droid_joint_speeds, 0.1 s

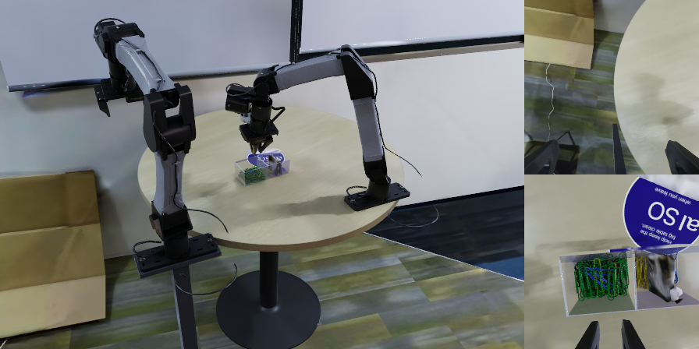R joints 57 106 88 -64 15 55, 235 -14 112, 28 -3 -96, 2 -100 4, 20. L joints 11 76 98 -85 7 10, 270 346 301, 47 -2 -88, -2 -100 2, 92. Camera -909 476 815, 77 -34 -54, -40 -91 0

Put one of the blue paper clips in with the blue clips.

[0.03, 0.09, 0.07, -0.03, -0.01, 0.03, 0.79, 0.00, 0.00, 0.00, 0.00, 0.00, 0.00, 0.00]
